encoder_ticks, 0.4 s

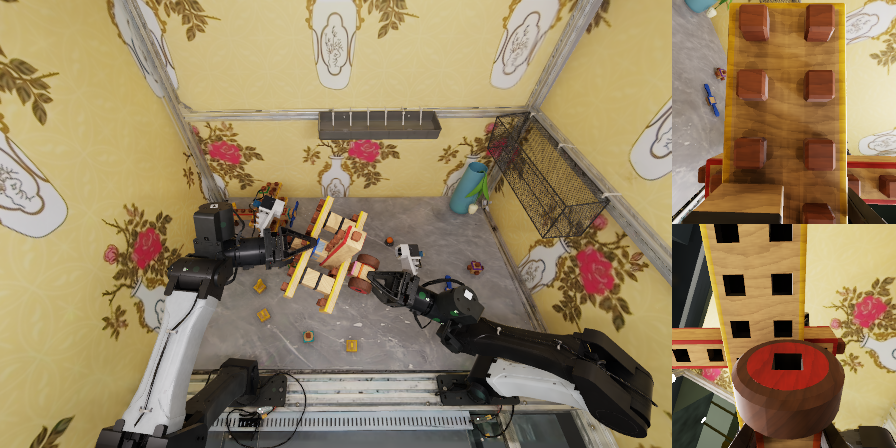R joints 50 63 20 66 -23 83, 166 -9 335, 26 90 36, 36 25 -90, 31. L joints -7 56 70 -42 68 -39, 201 125 406, 23 -96 -18, -36 -26 90, 63. Camera -141 58 882, 65 1 -76, 0 -100 -2
2612,2764,2277,2797,1792,2996,31,1970,2690,2849,1568,2820,1604,63

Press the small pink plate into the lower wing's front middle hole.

2605,2757,2285,2780,1786,2991,0,1970,2690,2849,1568,2820,1604,22
